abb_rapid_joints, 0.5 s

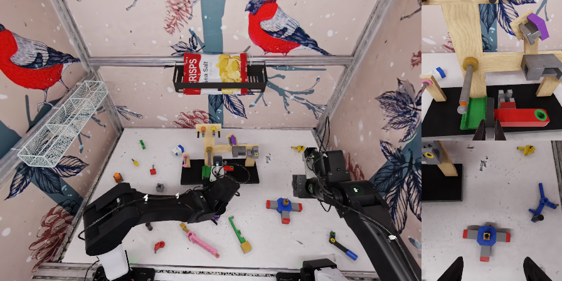R joints 8 54 60 -59 7 5, 248 -289 218, 61 -2 -79, 0 -100 3, 59. L joints -60 101 58 12 -56 -26, 339 -5 162, 96 -1 -30, -1 -100 0, 8. Camera -120 -6 802, 70 4 -72, 3 -100 -2
T_ROB_R: MoveAbsJ [8.4,54.0,60.3,-59.1,6.9,5.2], vmax, fine, tool0;
T_ROB_R: g_MoveTo 59.5;
T_ROB_L: MoveAbsJ [-59.9,101.2,58.4,12.5,-55.6,-25.8], vmax, fine, tool0;
T_ROB_L: g_MoveTo 8.0;

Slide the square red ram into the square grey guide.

T_ROB_R: MoveAbsJ [8.0,54.3,59.6,-58.4,5.1,5.4], vmax, fine, tool0;
T_ROB_R: g_MoveTo 60.4;
T_ROB_L: MoveAbsJ [-59.1,102.0,58.8,15.3,-57.8,-24.9], vmax, fine, tool0;
T_ROB_L: g_MoveTo 0.0;
